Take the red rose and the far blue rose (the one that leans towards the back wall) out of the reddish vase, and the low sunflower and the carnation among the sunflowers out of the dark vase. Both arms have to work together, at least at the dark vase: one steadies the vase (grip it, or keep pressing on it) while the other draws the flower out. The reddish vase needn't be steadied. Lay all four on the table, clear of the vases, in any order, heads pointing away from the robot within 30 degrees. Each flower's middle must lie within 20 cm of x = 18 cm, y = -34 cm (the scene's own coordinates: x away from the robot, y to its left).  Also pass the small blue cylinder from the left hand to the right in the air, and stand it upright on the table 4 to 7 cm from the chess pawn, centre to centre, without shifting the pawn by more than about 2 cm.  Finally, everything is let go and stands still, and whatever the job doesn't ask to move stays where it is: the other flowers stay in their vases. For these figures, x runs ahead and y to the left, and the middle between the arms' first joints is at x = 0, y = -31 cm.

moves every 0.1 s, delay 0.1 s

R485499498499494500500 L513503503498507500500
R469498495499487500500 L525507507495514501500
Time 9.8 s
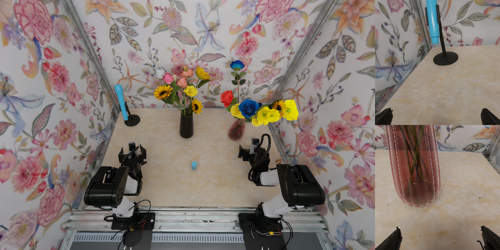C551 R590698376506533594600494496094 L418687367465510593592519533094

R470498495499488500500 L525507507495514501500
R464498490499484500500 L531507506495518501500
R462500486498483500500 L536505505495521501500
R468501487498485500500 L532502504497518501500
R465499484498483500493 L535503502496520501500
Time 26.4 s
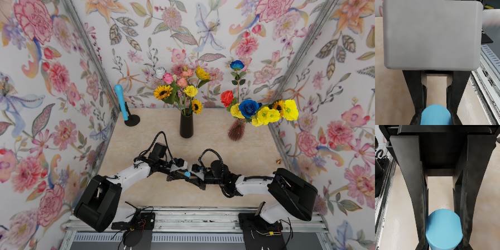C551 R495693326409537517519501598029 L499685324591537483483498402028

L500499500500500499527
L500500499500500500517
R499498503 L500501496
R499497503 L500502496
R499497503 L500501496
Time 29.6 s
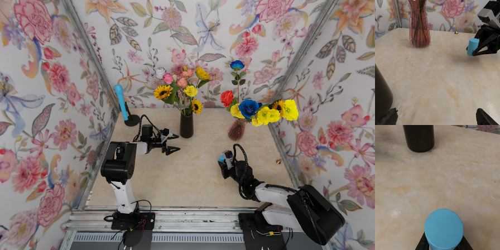C551 R546701353460545580589499545029 L485687375598517512513496401085

R534496512503520502500 L490495531504498495500
R538497512503522501500 L488498533503497495505
R541497512503524501500 L487499535503497494505
R535498510502520501500 L489498530503498495500
R539499509502522501500 L486500533503497495500
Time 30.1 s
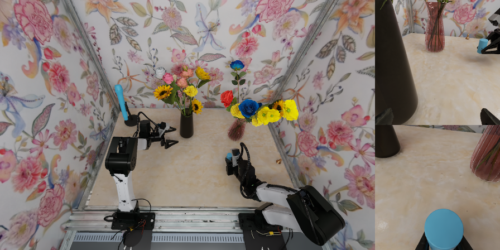C551 R558701358481544588598499522029 L481687388598512518518497402092

R543500508502524501500 L485499535503496494500
R537500507502520501500 L488498530504497495500
R540499506502522500500 L488501531503496494500
R543498506502524500500 L489501534504496493500
R536497505503520501500 L491500529504497494500
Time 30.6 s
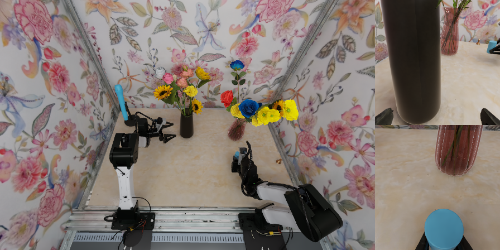C551 R571702360502544590600498499029 L477688400597505523523496403093

R539497504503522501500 L492500518503497496500
R543495505504524501500 L495497507503498498500
R536493504504520500500 L496495505504498499500
R539491504505522500500 L497497505504498500500
R541489503506523500500 L497499504503498500500
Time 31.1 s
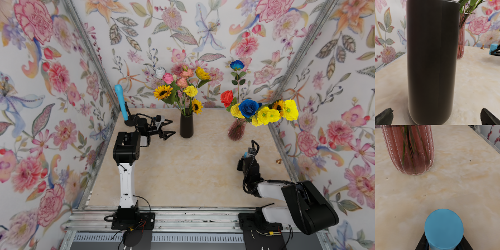C551 R586704360525545586596496473029 L476688404597501524524495403093

R536490503506520500500 L497500504503499500500
R539491500506522500500 L497501503
R542491498506524500500 L498503502
R535490499506520500500 L499504501
R535490497507520499500 L500503500
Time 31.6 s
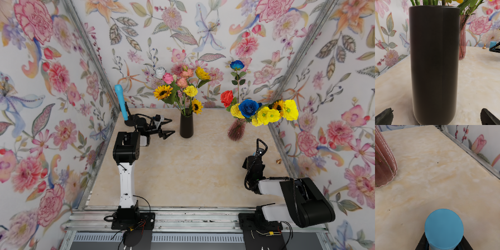C551 R600704359547543577587496450029 L475688405597500525525499403093

R533492495506519499500
R535492494506520499500
R526491496506516499500
R521491497506514499500
R520493496506513499500
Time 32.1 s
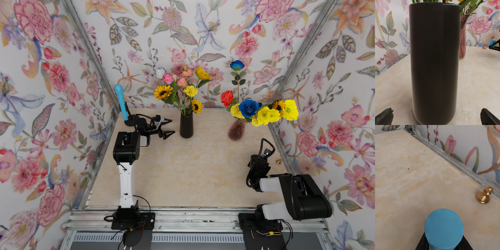C551 R608704357559541570578496437029 L475688405597500525525498403093

R521494495506513499500
R519494496506512499500
R516493496505510499500
R515493497505510499500
R515493496505509499500
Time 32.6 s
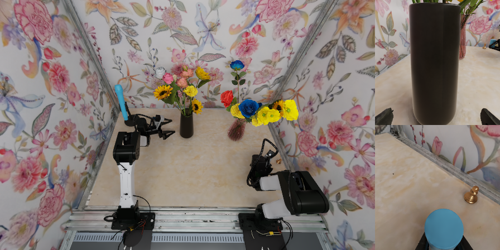C551 R613705356565540564571496430029 L475688405597500525525498403093

R515494497505509499500
R513494497505508499500
R509494498504507499500
R507493499504506499500
R506494499503505499500
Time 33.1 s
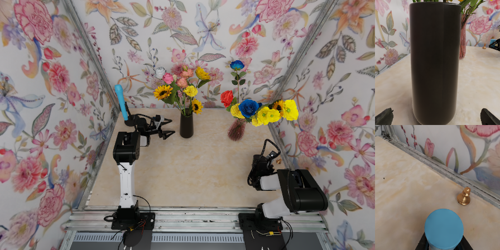C551 R616705355569539561567497426029 L475688405597500525525498403093

R505494500503504499500
R505494500503504499500
R505495500503504499500
R504496500502503499500
R502498499
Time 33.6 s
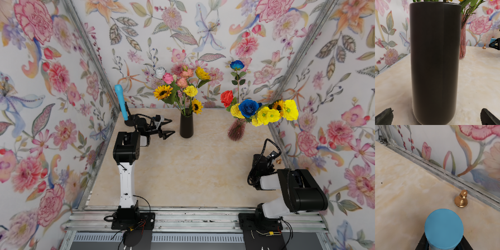C551 R617704355571537560565498424029 L475688405597500525525498403093

hold
hold
hold
hold
R506506507 L513500504
R513511514 L525500508
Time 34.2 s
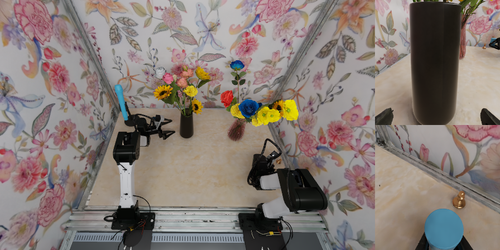C551 R618704355572536559563499423029 L475688406597500525525498403093

R517517520 L535500511
R515515523501496501500 L541502511
R507506521502495500500 L530503508
R502505516503494500500 L524503508
R498507512502494500500 L520503507
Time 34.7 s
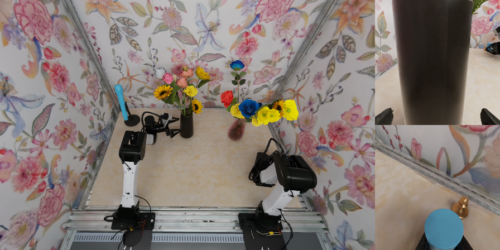C551 R625710359574537556560499420029 L487688409597500523523498403093

R498511508500495500500 L517502508
R497509506500496500500 L517502506
R497505506500496500500 L517502504
R497504505500496500500 L516502503
R496504504499496500500 L511502502
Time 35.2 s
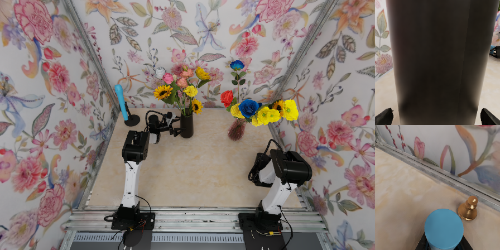C551 R626713361574536557562500421029 L492688411597501525525497403093

R497504502499496500500 L510502502
R497504502498497500500 L511501502
R497504502498497500500 L513501503
R496505501498497500500 L514501502
R497504501498497500500 L512501501501499500495
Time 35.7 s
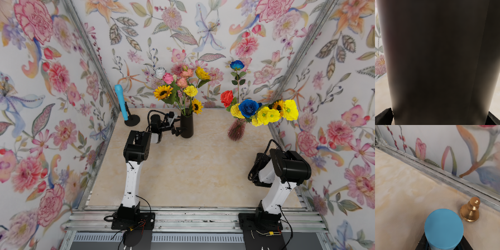C551 R626713362573536558562500422029 L495688412597501525525497403093

R497503501 L509502501500499500495
R498501500 L507502501500499500490
L505502502500498500490
L505502502501498500490
L505502502501498500495
